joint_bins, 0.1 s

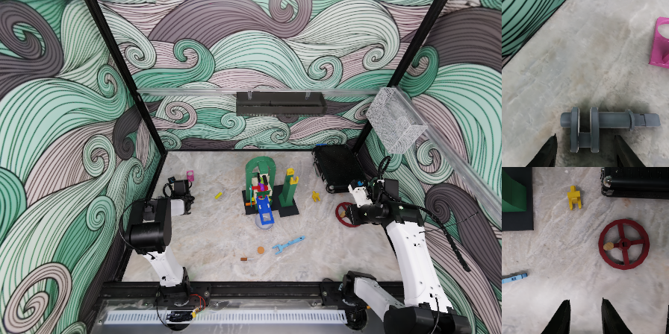R joints -10 59 59 -64 -9 -17, 235 -321 190, 46 6 -88, 14 -99 0, 30. L joints 5 103 44 9 -22 -17, 400 406 22, 56 43 -71, 53 -84 -8, 51. Camera -126 57 887, 64 0 -76, 0 -100 0

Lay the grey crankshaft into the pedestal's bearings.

128 128 128 128 128 128 84 128 128 128 128 128 128 133
